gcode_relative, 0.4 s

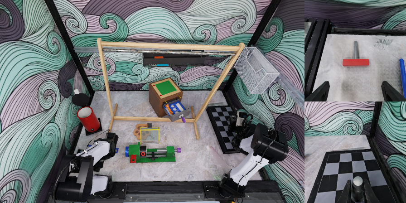R 394 -463 98, 98 -4 -22, -4 -100 1, 16. L 140 418 53, -3 75 -67, 100 4 0, 82. Camera -128 68 888, 65 0 -76, -1 -100 0

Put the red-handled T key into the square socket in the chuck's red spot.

T1 G91 G1 X-0.4 Y-0.4 Z-0.8 A0.0 B0.0 C0.0 S10.5
T2 G91 G1 X0.0 Y0.0 Z0.0 A0.0 B0.0 C0.0 S82.3
